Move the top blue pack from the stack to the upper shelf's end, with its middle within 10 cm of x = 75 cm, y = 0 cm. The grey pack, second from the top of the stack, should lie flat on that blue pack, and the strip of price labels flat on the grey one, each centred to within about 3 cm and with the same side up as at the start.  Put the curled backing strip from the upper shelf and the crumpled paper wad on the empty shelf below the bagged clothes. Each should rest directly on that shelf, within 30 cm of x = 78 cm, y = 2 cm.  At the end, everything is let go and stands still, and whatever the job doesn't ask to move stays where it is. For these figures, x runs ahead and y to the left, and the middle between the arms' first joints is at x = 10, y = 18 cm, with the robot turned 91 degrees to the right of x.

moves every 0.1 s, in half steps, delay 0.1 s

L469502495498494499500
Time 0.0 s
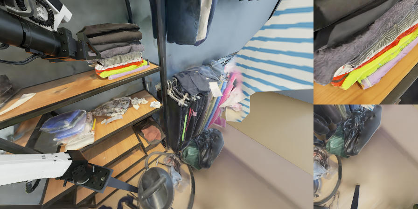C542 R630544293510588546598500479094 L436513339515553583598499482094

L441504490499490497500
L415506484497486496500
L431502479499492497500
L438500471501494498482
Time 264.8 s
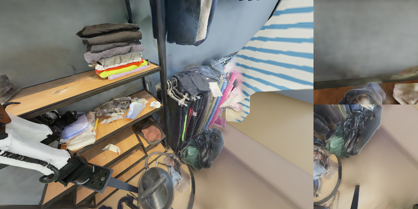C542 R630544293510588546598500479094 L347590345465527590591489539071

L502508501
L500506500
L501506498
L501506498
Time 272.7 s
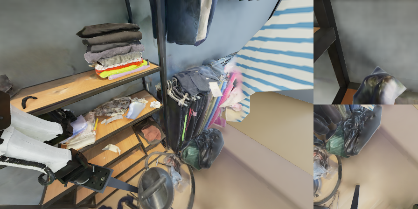C542 R630544293510588546598500479094 L343587341428520567569504572030

L507484499507500508500
L504482500508500506500
L502486501506500505500
L501490503
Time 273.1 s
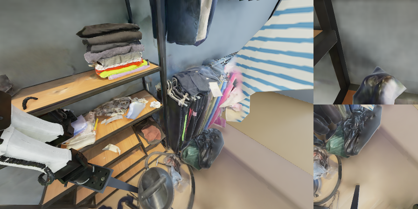C542 R630544293510588546598500479094 L344585341428517567569505573030

hold
hold
L500504500
L500506500
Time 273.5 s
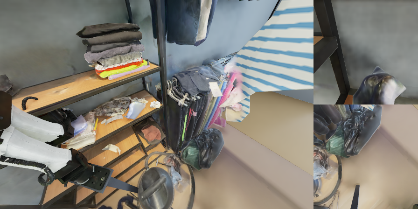C542 R630544293510588546598500479094 L344584341427514567568504573030

L500504500
hold
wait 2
L492494494493496510500
L482488487486492520500
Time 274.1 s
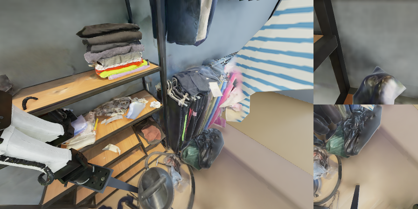C542 R630544293510588546598500479094 L344584341427515567568505573030

L481482489479490530500
L482476492477490536500
L486474496473492538500
L489470499472492540500
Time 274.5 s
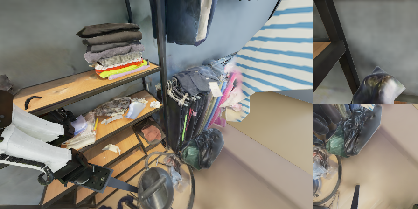C542 R630544293510588546598500479094 L342583340424513564565517574030

L499466506472494542500
L507464510473496543500
L522460519473500543500
L536460528475500544500
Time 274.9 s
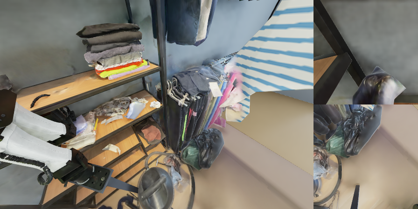C542 R630544293510588546598500479094 L343580341422507562558542570030

L542460528477502544500
L540460523480502544500
L525462512478502543500
L517466506476502542500
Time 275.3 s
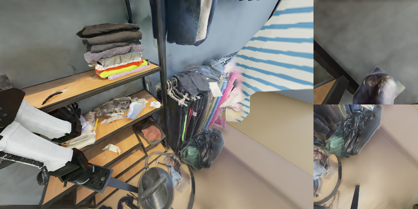C542 R630544293510588546598500479094 L351575346424499565551561561030

L512474503474502541500
L512480503472504540500
L513486506469506538500
L512490508467508538500
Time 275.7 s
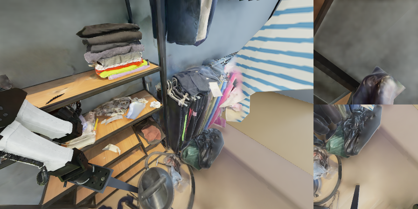C542 R630544293510588546598500479094 L352572347425493566540575553030

L511492510467508538500
L512492512467510538500
L512492512467508538500
L512496512465506537500
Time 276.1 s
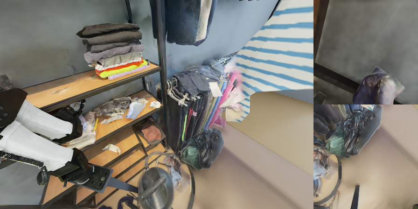C542 R630544293510588546598500479094 L354571348428491569525589538030

L513498515466504535500
L518500517464504534500
L524502520464502534500
L532504526462498533500
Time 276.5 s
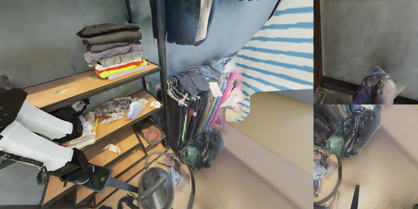C542 R630544293510588546598500479094 L355571349429491570510597522030

L535506525462494533500
L532508521463488531500
L536508517464482530500
L543504516468476527500
